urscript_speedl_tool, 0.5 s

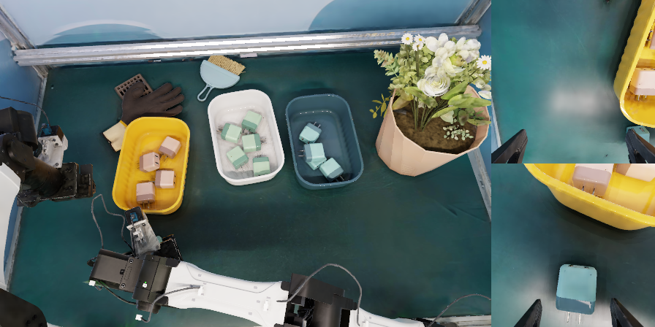R -218 796 121, -26 87 43, 92 8 39, 63. L -380 708 231, -4 99 12, 99 2 13, 92. Camera 847, -2 92 38, 100 2 0

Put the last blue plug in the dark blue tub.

speedl(in_tool([-0.006, -0.004, 0.045, -0.02, 0.02, 0.04]), a=5) # right
rq_move(81) # right
speedl(in_tool([0.000, 0.000, 0.000, 0.00, 0.00, 0.00]), a=5) # left
rq_move(0) # left
